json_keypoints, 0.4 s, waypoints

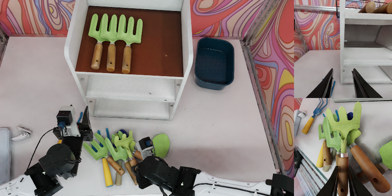R 138 -36 42, 35 55 -76, 39 -82 -42, 23. L 280 142 208, 100 -6 -5, -7 -100 -1, 46. Camera -18 -29 867, 46 -5 -89, -2 -100 5
{"right": {"points": [95.5, -102.5, 133.0, 129.2, -18.5, 51.4, 146.0, -53.8, 33.3]}, "left": {"points": [160.5, 149.7, 214.1, 278.0, 109.3, 208.1, 282.2, 174.7, 208.6]}}

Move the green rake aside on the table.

{"right": {"points": [89.0, -107.5, 180.4, 123.2, -26.3, 96.6, 138.3, -58.5, 80.7]}, "left": {"points": [160.4, 149.8, 214.2, 277.9, 108.8, 208.3, 282.2, 175.3, 208.8]}}
